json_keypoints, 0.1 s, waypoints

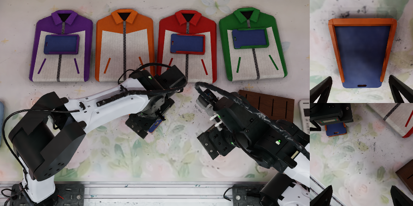R 171 -145 131, 33 28 -90, 64 -77 0, 89. L 222 20 22, -3 -2 -100, 77 -64 -1, 89. Camera 1 -2 872, 30 1 -95, 0 -100 -1
{"right": {"points": [131.0, -178.1, 239.1, 135.7, -102.7, 131.1, 205.9, -186.5, 130.9]}, "left": {"points": [225.0, 23.0, 142.0, 263.7, -14.6, 21.7, 180.0, 55.5, 22.5]}}

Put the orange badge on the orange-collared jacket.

{"right": {"points": [130.8, -177.3, 234.2, 133.8, -103.4, 124.9, 204.3, -187.9, 125.1]}, "left": {"points": [225.7, 20.1, 138.4, 268.0, -14.9, 18.4, 183.0, 54.4, 18.3]}}
